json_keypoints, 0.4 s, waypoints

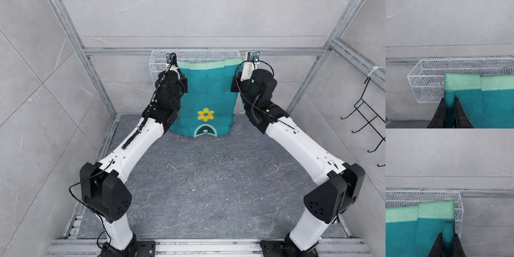R 537 -127 448, 100 1 4, 1 -100 0, 11. L 541 132 439, 100 2 3, 2 -100 -2, 12. Camera -47 64 799, 64 0 -77, 0 -100 0
{"right": {"points": [416.7, -127.9, 443.4, 536.5, -111.3, 447.9, 536.8, -142.8, 448.0]}, "left": {"points": [421.4, 129.8, 436.3, 541.6, 115.9, 439.1, 541.1, 147.4, 439.7]}}

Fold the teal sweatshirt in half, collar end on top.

{"right": {"points": [415.8, -128.0, 441.7, 535.7, -117.0, 445.0, 535.9, -137.0, 445.2]}, "left": {"points": [418.5, 131.5, 439.2, 538.5, 122.6, 442.5, 538.3, 142.5, 442.9]}}
